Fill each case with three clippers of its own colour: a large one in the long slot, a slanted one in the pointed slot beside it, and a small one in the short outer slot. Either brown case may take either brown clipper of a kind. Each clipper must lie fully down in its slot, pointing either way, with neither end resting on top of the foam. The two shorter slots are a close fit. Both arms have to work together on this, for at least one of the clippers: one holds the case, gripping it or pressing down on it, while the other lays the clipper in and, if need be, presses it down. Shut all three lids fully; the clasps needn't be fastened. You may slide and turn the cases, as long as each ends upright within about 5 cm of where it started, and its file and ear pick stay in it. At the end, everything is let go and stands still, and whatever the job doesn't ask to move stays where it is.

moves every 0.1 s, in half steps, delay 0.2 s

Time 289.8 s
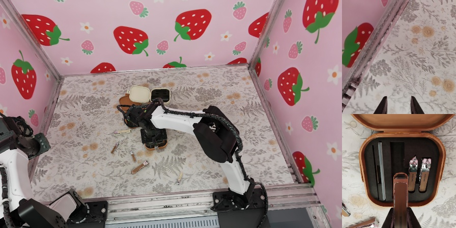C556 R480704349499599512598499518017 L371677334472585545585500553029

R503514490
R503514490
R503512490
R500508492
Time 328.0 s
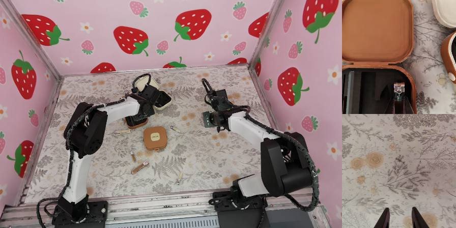C556 R542695373492585552599500516029 L460711394480585548592500538011

L505496486494502496500
L502496494
L500496498
L498494502
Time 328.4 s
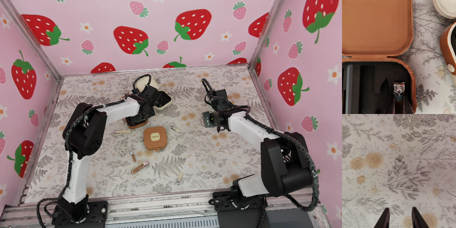C556 R542695373492585552599500516029 L461711391483587546593499537011

L498494502
L498496502
L498494504
L498496504
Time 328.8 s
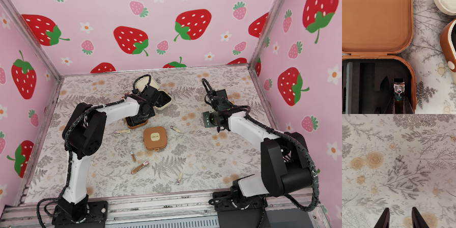C556 R542695373492585552599500516029 L461711391483588545593499537011

L498496504
L498496504
L498496504
L498496504502500500514
L498496504502500500506
L498494502
L500494502
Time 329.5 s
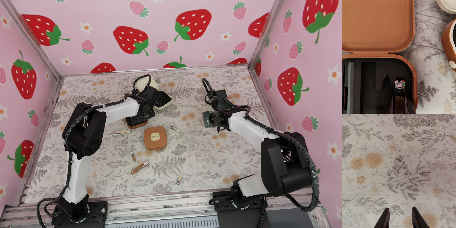C556 R542695373492585552599500516029 L461711390483588544593500537018

L500490502500500502500
L500486500
L500472500500498502500
L500456500
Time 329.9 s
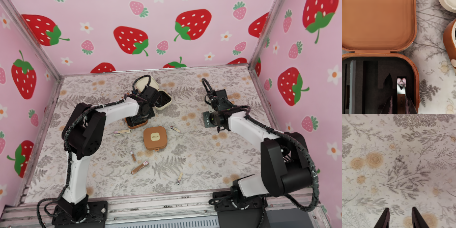C556 R542695373492585552599500516029 L460711390482588544593500537017

L513438485500494498500
L526422471502492494500
L540418434501492490500
L545426404499492486500
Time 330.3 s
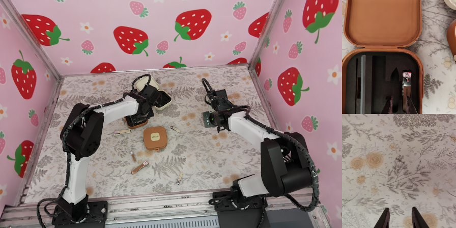C556 R542695373492585552599500516029 L460707387481589541593502538017

L529450373493492486508
L512476354485492485508
L484504351481494489508
L470518356479496489500
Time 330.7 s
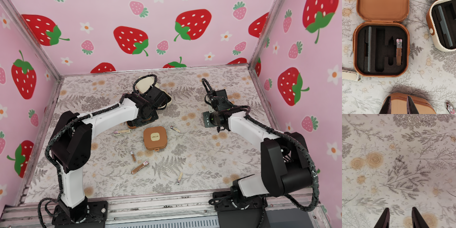C556 R542695373492585552599500516029 L467695372487590542592496539022

L447538371480496495500
L434552386482494499500
L444560423488494499500
L463558452492496498500
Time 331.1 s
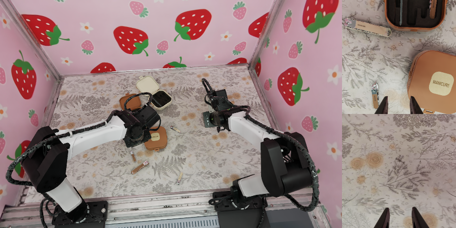C556 R542695373492585552599500516029 L461697350489594533592497539028

L491542485498498494500
L506528502502498492500
L513512511502500492500
L513506511
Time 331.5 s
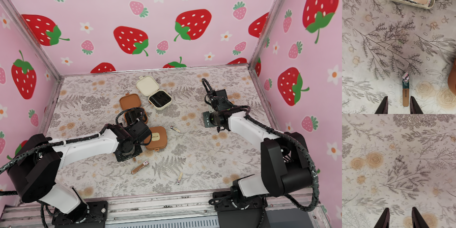C556 R542695373492585552599500516029 L451707337486596526591502541028

L510504507
L508504504
L506504504
L506504504
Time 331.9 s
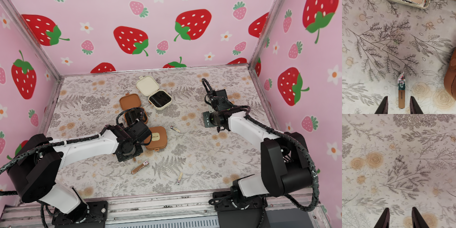C556 R542695373492585552599500516029 L452707338488595527591500541028

L504504504
L504504504
L502504502
L500504502
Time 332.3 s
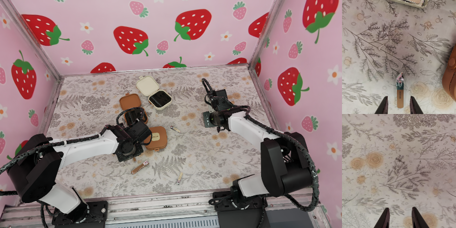C556 R542695373492585552599500516029 L453707338489596527591499541028

hold
hold
hold
hold
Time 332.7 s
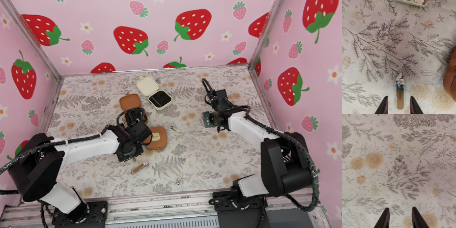C556 R542695373492585552599500516029 L453708338489596527591499541028

hold
L504508506502498500500
L506518508502498498500
L502524504
L496526500500498500500
L492526496
L490528491
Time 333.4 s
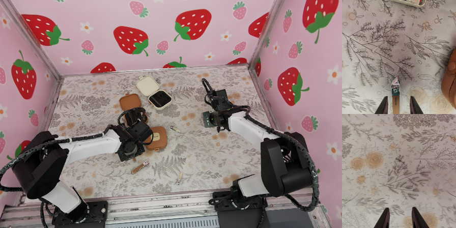C556 R542695373492585552599500516029 L454710340490596528591498541028

L490522491
L490518491
L490514491
L489512489
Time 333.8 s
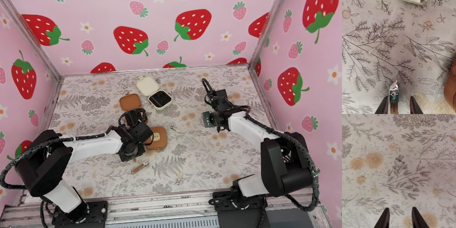C556 R542695373492585552599500516029 L454712340490596528591498542028

L489512487
L489512487
L491508489
L496504496
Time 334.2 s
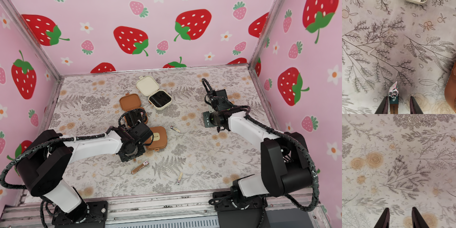C556 R542695373492585552599500516029 L454712340490596528591497542028

hold
hold
L500500500500500502495
L500500500500500502495
L500500500500500502492
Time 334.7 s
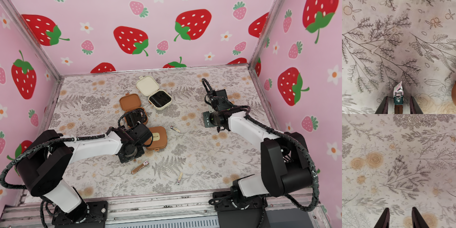C556 R542695373492585552599500516029 L453713339489596527591499542027

L500498500500500500492
L500498500500500500492
L500496500500500500492
L498494498500500502494
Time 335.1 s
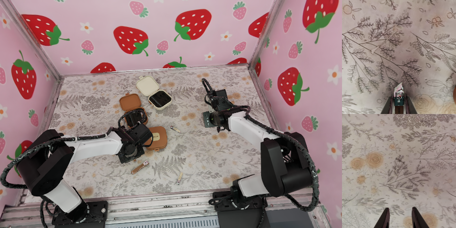C556 R542695373492585552599500516029 L453714339488596526591499542018

L496490496498500502495
L492478496496500504495
L490464493496500506495
L499438518500504504506
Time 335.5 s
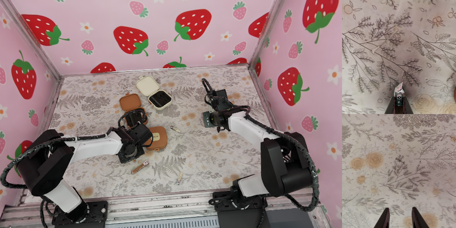C556 R542695373492585552599500516029 L452714339488596526591500542011

L506416542506508502500
L511402591514510501500
L507400627520512503500
L501422654522512507500
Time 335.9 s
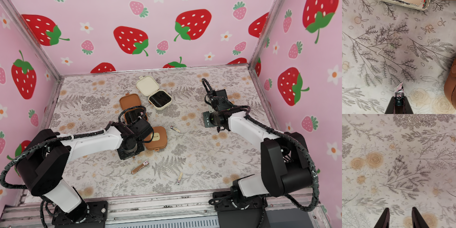C556 R542695373492585552599500516029 L453707342486596525591502541010

L497452662521512511500
L497486662519512513500
L501498666521512511500
L501518656518508509500
